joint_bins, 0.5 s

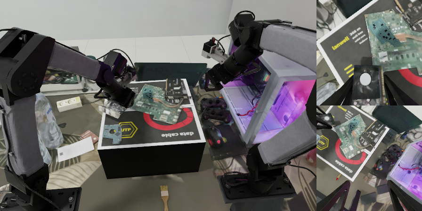R joints 5 73 63 -54 -12 -27, 294 -242 387, 39 26 -88, 57 -82 0, 84. L joints -31 108 66 -18 0 4, 380 83 252, 42 -25 -87, -57 -82 -5, 62. Camera -266 8 820, 73 -7 -68, -9 -100 0

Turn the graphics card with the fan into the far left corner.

128 128 128 128 128 128 233 155 165 187 82 179 218 143
